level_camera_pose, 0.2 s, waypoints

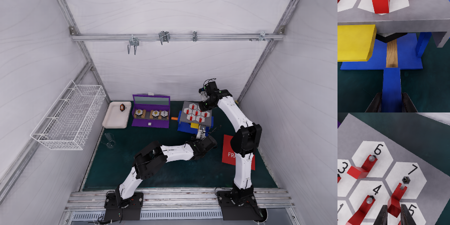R 228 682 634, -15 88 46, 95 0 31, 17. L 193 774 465, 18 52 83, 97 4 -23, 21. Camera 887, 0 75 66, 100 0 0
R557671409485588546595500531017 L548694366518552583597504477021

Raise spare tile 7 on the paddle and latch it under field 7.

R557671408485588545595500530011 L549688366521550584597499477009
